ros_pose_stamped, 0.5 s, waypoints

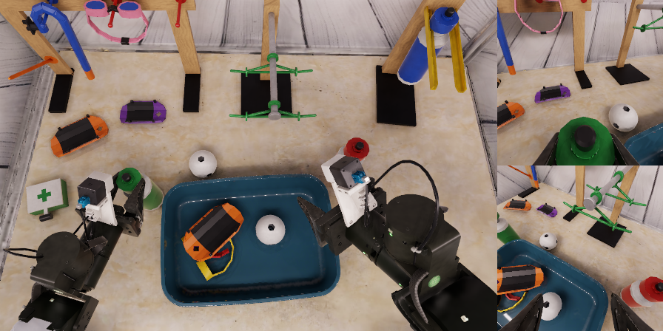R 298 -118 231, 68 51 -53, 58 -81 -3, 68. L 332 226 150, 95 -23 -22, -23 -97 0, 47. Camera 154 -4 754, 34 1 -94, 2 -100 0
right_pose: {position: {x: 0.2984, y: -0.1180, z: 0.2314}, orientation: {x: -0.835, y: -0.261, z: -0.458, w: 0.160}}
right_gripper: {position: 0.0680}
left_pose: {position: {x: 0.3321, y: 0.2264, z: 0.1500}, orientation: {x: 0.775, y: -0.091, z: 0.621, w: 0.075}}
left_gripper: {position: 0.0469}

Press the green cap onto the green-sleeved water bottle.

right_gripper: {position: 0.0688}
left_pose: {position: {x: 0.3327, y: 0.2270, z: 0.1480}, orientation: {x: 0.777, y: -0.089, z: 0.619, w: 0.072}}
left_gripper: {position: 0.0660}
